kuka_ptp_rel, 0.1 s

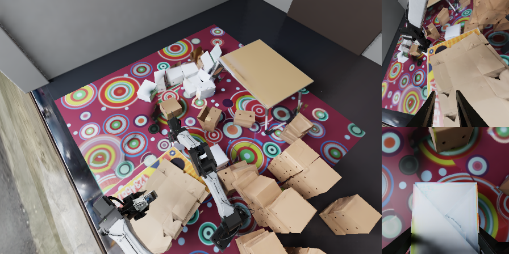R joints -18 155 121 -28 7 13, 572 -344 121, 40 -25 -88, -53 -85 0, 69. L joints 3 100 80 -63 49 109, 349 37 365, 13 -75 -65, -92 16 -37, 39. Camera 85 36 1260, 35 -37 -86, -72 -69 0

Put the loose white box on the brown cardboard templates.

R: PTP_REL {A1 -0.17, A2 -1.37, A3 -0.32, A4 -0.97, A5 -0.08, A6 -0.16}
R: GRIP(65.9)
L: PTP_REL {A1 0.37, A2 -0.88, A3 -1.69, A4 1.61, A5 0.93, A6 -1.57}
L: GRIP(48.4)
